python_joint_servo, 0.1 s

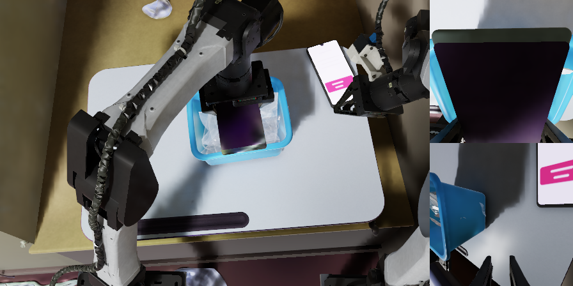R joints -7 102 72 -59 -36 -16, 332 -173 105, 10 58 -81, 19 -81 -55, 21. L joints -33 115 108 -84 0 -42, 318 23 154, -1 0 -100, 16 -99 0, 79. Camera -37 -19 862, 37 10 -92, 3 -99 -10
right.servo_j([-0.127, 1.774, 1.259, -1.027, -0.626, -0.282])
right.gripper.move(0.021)
left.servo_j([-0.577, 2.000, 1.885, -1.462, 0.001, -0.734])
left.gripper.move(0.079)

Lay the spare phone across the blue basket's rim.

right.gripper.move(0.020)
left.servo_j([-0.573, 1.999, 1.875, -1.453, 0.007, -0.731])
left.gripper.move(0.060)
